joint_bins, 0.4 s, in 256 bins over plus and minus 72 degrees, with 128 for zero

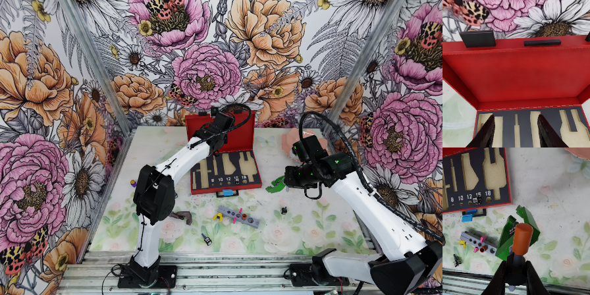R joints 23 73 77 -70 0 24, 256 -200 234, 38 15 -91, -1 -99 -17, 22. L joints -32 118 107 -32 -28 -23, 512 72 220, 80 5 -60, 5 -100 -3, 47. Camera -137 54 881, 65 -1 -76, -1 -100 1

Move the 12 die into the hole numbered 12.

121 125 118 137 127 128 29 114 134 133 101 140 111 93
